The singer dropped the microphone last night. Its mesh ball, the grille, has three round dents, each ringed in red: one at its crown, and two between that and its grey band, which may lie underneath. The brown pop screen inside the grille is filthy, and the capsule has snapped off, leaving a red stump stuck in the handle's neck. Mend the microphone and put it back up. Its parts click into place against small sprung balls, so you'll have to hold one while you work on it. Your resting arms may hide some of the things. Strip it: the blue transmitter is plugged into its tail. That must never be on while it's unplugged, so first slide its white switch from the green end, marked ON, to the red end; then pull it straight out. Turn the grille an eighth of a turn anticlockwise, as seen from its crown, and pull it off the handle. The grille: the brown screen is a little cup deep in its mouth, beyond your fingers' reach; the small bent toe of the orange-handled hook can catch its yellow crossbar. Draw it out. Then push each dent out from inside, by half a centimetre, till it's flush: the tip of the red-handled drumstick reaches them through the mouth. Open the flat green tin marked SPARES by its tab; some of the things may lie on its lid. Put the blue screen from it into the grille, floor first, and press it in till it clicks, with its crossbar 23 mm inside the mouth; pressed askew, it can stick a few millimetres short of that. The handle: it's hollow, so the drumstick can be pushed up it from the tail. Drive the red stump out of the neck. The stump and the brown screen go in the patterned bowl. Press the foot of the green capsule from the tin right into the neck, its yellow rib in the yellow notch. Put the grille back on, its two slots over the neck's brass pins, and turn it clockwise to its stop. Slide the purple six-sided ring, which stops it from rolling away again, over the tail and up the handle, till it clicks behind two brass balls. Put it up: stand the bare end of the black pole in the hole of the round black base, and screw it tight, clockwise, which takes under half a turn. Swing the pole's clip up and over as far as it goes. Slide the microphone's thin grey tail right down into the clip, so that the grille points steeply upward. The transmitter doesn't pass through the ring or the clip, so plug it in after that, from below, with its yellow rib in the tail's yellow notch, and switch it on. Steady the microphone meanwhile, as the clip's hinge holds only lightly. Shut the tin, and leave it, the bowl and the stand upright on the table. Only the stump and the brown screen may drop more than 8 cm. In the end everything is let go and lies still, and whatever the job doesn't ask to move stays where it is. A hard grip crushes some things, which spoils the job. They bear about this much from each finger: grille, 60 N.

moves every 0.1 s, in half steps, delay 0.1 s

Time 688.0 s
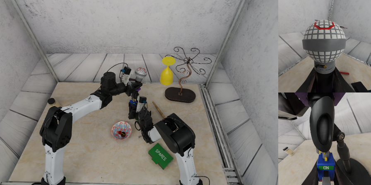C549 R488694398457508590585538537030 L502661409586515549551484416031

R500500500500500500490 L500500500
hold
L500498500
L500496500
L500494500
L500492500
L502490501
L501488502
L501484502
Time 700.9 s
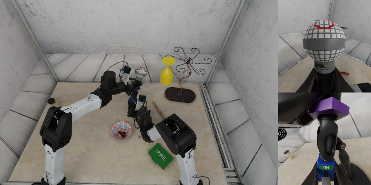C549 R488688398459503591585537537030 L502660409586517549551484416031

R496512493 L499500496
R496510493 L499498496
R496510493 L499498496
R498508493 L501496496
R500508494 L499496498
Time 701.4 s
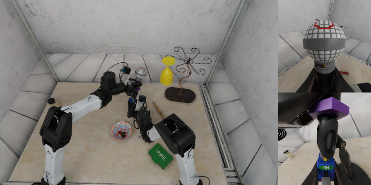C549 R488689398459503591585537537030 L502661409586516549551484416031

R500508494 L499498498
R497508495 L499496498
R499508496
R499508498
R499508498
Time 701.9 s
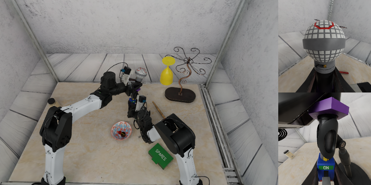C549 R488689398459503591585537537030 L502661409586516548550484415031

R499508498 L498496499
R499508498 L498496499
R499510498 L498496499
R497512497 L498494499
R497512497498498499517 L500494500
R497512497497498497517 L498494499
R497516497495498496513 L498494501
R496544499484498489500 L500494500
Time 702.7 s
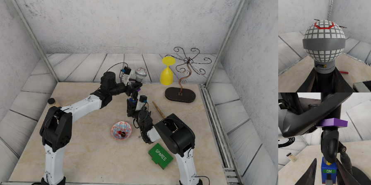C549 R488684397460494591583539539045 L502661409586516548550484415031

R496554499481498486500 L500494500
R496556499481498486500 L500494500
R500558485481498486500 L500494500
R508558471481498486500 L500494500
R512554460483498489494 L500494500
R510538459486498492494 L500496500
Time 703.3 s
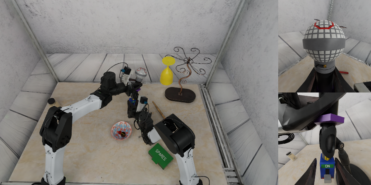C549 R489688395459498591584538538044 L502661409586516548550484415031

R508514467493500496500 L500494500
R504502478 L500494500
R508504481 L500496500
R508510481495502496500 L500494500
R509512478493500496500 L500494500
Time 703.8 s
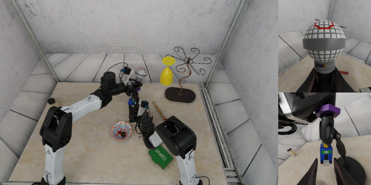C549 R491690390459500591584538538040 L502661409586516548550484415031

R509512478493500496500 L500494500
R509510478495500496500 L500494500
R505510483495500496500 L500494500
R501510488495500496500 L500494500
R500510492495502496500 L500496500
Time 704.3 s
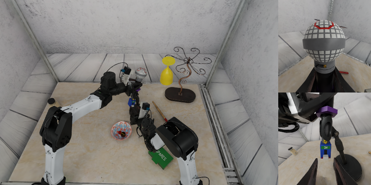C549 R492691387458500591584538538040 L502661409586516548551484415031

R502510494495502496500 L500496500
R502512494493502496500 L500494500
R502512494493500496500 L500494500
R501514496493500496500 L500496500
R501516498493500496500 L500494500
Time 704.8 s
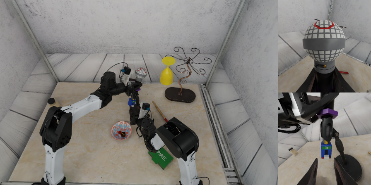C549 R492690387459500591584538538040 L502661409586516548551483415031

R501516498493500496500 L500496500
R501512498 L500496500
R500504500 L500496500
L500494500
L500494500
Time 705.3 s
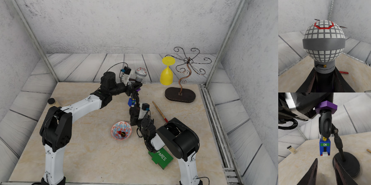C549 R492692386459504591585537537040 L502661409586516548551483415031

R500496500 L500496500
R500496500 L500494500
R500496500 L500494500
R500496500 L500494500
R500496500 L500494500
R500496500 L500496500
L500496500
R500496500 L500496500
L500494500
L501496498
L501496498
L500496500
L501496498
L501496498
L500496500
L500496500
R500500508501498502491 L501496498
R499498512501498504492 L500496500
R499498518501498504500 L500496500
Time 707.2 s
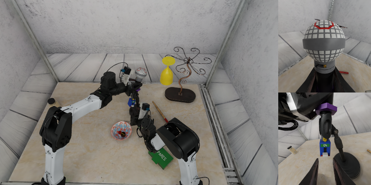C549 R492691386459503591585538537034 L502661409586517549551483416031

R494498521500496506495 L500496500
R493500525500494506495 L500496500
R493506525499492504500 L500496500
R492514519498494501500 L501496498
R492522512496494499500 L500496500
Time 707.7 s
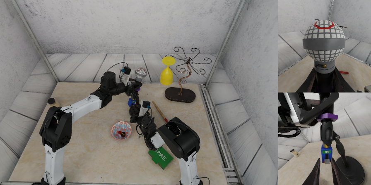C549 R492687389458499591583541539028 L502661409586517549551483416031

R493528508494496498500 L500496500
R495528509495496496500 L500496500
R495526509 L500496500
R497526510
R498522508
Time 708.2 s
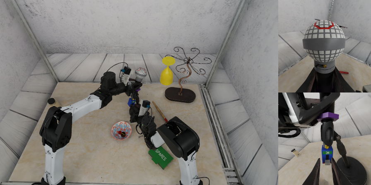C549 R491688389456499590582541540028 L502661409586517549551483416031

R498514506 L500496500
R499506502 L500496500
L500496500
hold
hold
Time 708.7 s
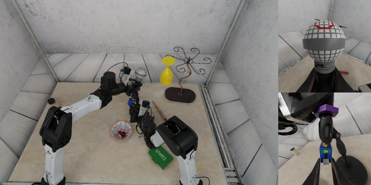C549 R491690390455501589582541541028 L502661409586517549551483416031

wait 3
R500502500500502500481
R500502500500502500481
R500502500500502500491
hold
hold
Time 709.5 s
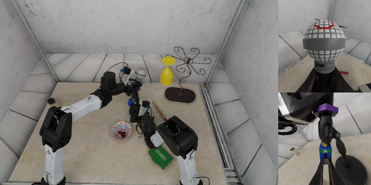C549 R491690390455501589582541540013 L502661409586517549551483416031

hold
R503494503500500500504
R507488506
R508482509
R510474509
R512468510
R514462510
R514464510
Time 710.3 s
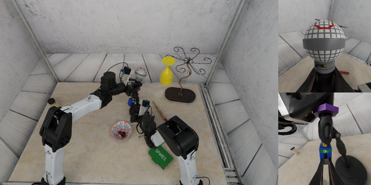C549 R491690390454502589581541541013 L502661409586517549551484416031

R512466510
R510470509
R510472509
R510472507503504503525
R510472507503504503525
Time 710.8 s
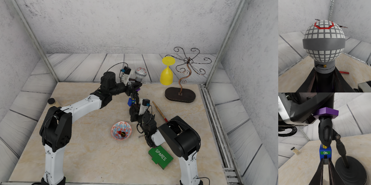C549 R491689391454503589582541541018 L502661409586517549551484416031

R509472505503504503516
R500476500
R497484497
R497496497
R495508488
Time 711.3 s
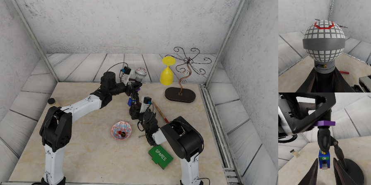C549 R493686392456501590582541539038 L502661409586517549551484416031

R495514482
R496518478
R494520477
R495522480
R497524480
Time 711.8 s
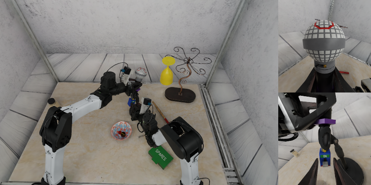C549 R493686391457501590582541539038 L502661409586517549551484416031

R498528479
R497534476
R496534478
R497534482
R498534487
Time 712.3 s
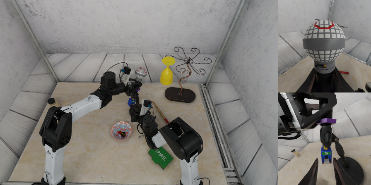C549 R493686389457499590582541540038 L502661409586517549551484416031

R498534491
R496534491495496496500
R496536491495496496500
R496532491495496496500
R496516493
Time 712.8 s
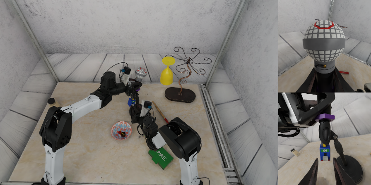C549 R493689388457501590582541539038 L502661409586517549551484416031

R495502496
R496496499
R498498499
hold
hold
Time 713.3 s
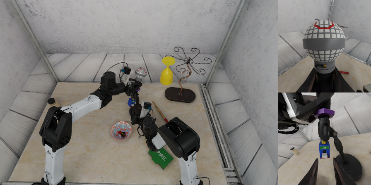C549 R493690387456501590582541539038 L502661409586517549551484416031

hold
hold
hold
R498500506500500500489
R497500512501500498489
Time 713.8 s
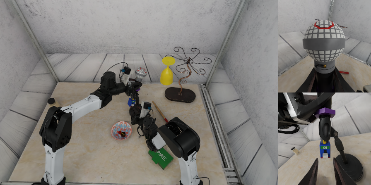C549 R493690387456501590582541540036 L502661409586517549551484416031

R495498517501500498494
R493494523
R493492525
R494496519
R500502515
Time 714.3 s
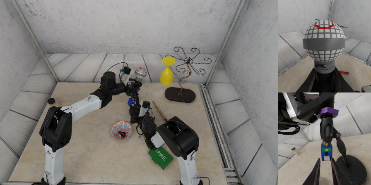C549 R491689389455500589581541541028 L502661409586517549551484416031

R503504511
R503502511
R503502511
R503500511
R504500509
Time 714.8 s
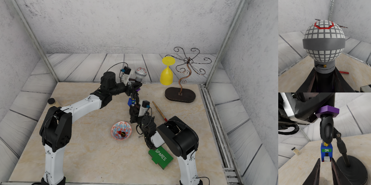C549 R491690390454501589581541541028 L502661409586517549551484416031

R503500505
hold
hold
hold
hold
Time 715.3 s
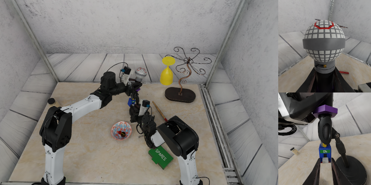C549 R491690390455502589582541540028 L502661409586517549551484416031

hold
R500498500502500499481
R500498500502500499481
R500498500502500501491
hold
hold
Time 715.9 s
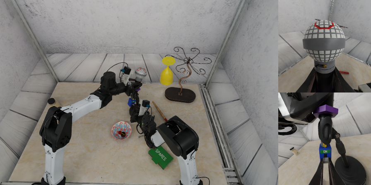C549 R491690390455502589582540541013 L502661409586517549551484416031

hold
R501488502500500500504
R505478506
R508470509
R511460512
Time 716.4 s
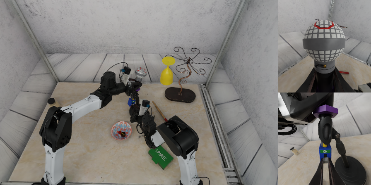C549 R491690391455502589582540541013 L502661409585517549552484416031

R510462509
R508466507
R505478504
R506482502
R506482502502502501525
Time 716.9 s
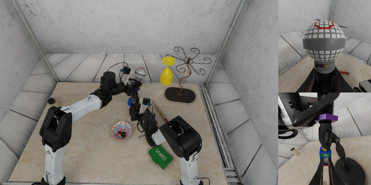C549 R492687392454502589582540541013 L502661409585517550552484416031

R506480502502502501525
R504482501502502501515
R502484501
R500490500
hold
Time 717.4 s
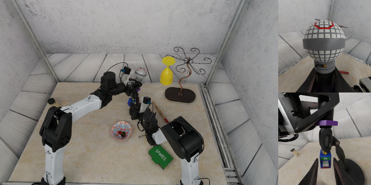C549 R492685392455501589582540541037 L502661409586517549551484416031

R497508489
R495514482
R496520478
R498520479
R498524479
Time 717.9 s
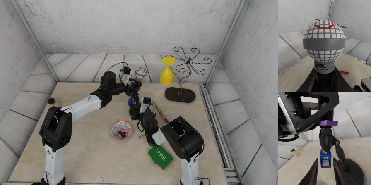C549 R492685391455501589582540541037 L502661409586517549551484416031

R499526481
R500530479
R500534479
R500538479
R499538483
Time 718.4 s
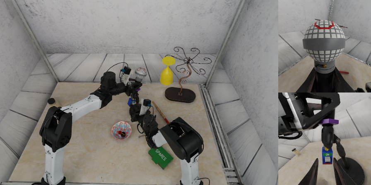C549 R492686389455499589582540542037 L502661409586517549551484416031

R500536487
R499534489
R498534491
R498536491495500496500
R498536491495500496500
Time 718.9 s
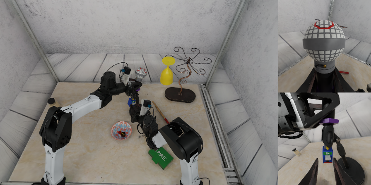C549 R492686388455498589582540542037 L502661409586517549551484416031

R500532492495500496500
R500516494
hold
hold
hold
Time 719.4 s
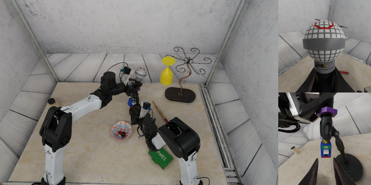C549 R492690387455501589582540541037 L502661409586517549551484416031

hold
hold
hold
L500500500501500498540
L500500500500500500540
L500500500500500500535
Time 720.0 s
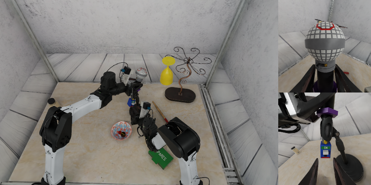C549 R492690387455501589582540541037 L502661409586516549551484416057

L501502498500500500511
L501502498500500500505
hold
hold
L501504498
L501504498
L500504500
L498504499
L498504499
L501504498
L501504498
L500504500
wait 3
R507494490 L487494494
R513486477 L472484488
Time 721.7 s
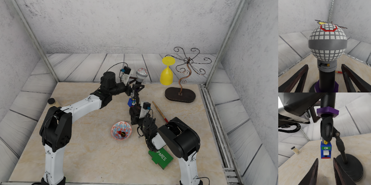C549 R492690387455501589582540541037 L502661409586516549551484416080

R518476466 L461472482
R517452463505500504500 L452450480
R516438467508500507500 L450440477
R515444471508500507500 L453448474
R513458477507502504500 L463466477
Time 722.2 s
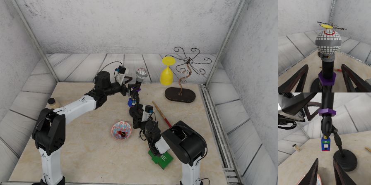C549 R496689380454504589582539541037 L494655406585515551553484417080

R512466481 L469482478
R508468486 L474492482495504503500
R510466488505502504500 L478494483497504503500
R507464490505500504500 L480488484
R507466490505500504500 L480486484
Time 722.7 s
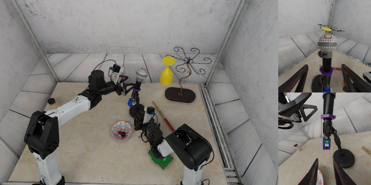C549 R497687377455504589583539540037 L490653404585515551553483417080

R507468490505500504500 L480484484
R505470489505500504500 L477484485
R505472491505500504500 L483486487
R504472495505500504500 L488492490
R503474497505500504500 L492494491
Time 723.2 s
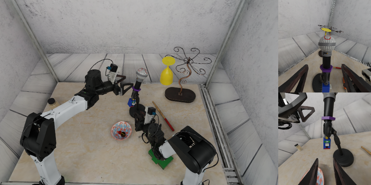C549 R498686375455504589583539541037 L487651403585515551553483417080

R502474499505502504500 L494496492
R502474499505502504500 L494496492
R502474499505502504500 L494496492
R502476499505500504500 L493494494
R500486500 L495496494
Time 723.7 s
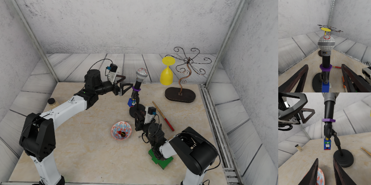C549 R498683375455502589582539541037 L487651402585516550552484416080

R500494500
hold
hold
hold
hold
